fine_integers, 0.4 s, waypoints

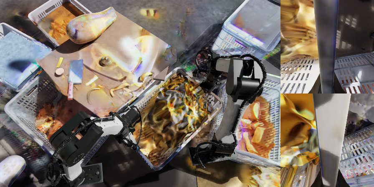R 335 -415 289, -13 -3 -99, 52 -85 -4, 15. L 160 83 285, -5 -3 -100, -53 85 0, 14. Camera -11 2 1227, 39 -3 -92, -16 -99 -3
33466,-41480,28905,-30138,-8583,2040,1469,15950,8262,28507,8474,-29688,295,1408

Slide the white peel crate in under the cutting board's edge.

37420,-40275,32863,-30131,-9021,1533,0,19300,6593,30883,8711,-29829,1999,0
